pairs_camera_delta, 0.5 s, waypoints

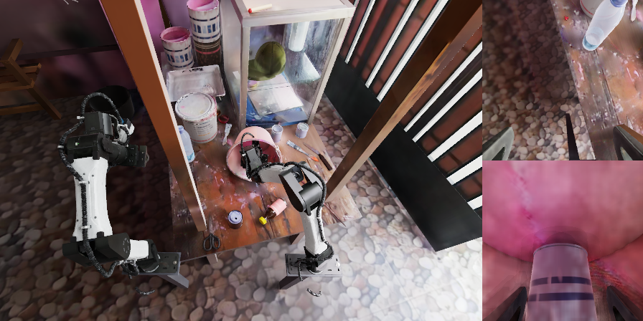R 64 -21 1143, 7 -34 94, 100 6 -5, 76. L -371 -11 805, 1 9 100, 100 4 -2, 94. Camera 973, 2 -56 -83

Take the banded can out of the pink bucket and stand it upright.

R: position x=-5 y=+1 z=+1 rotation rx=-0.4 ry=-1.3 rz=-0.3 grip=-5 | L: position x=+0 y=+0 z=+0 grip=+1
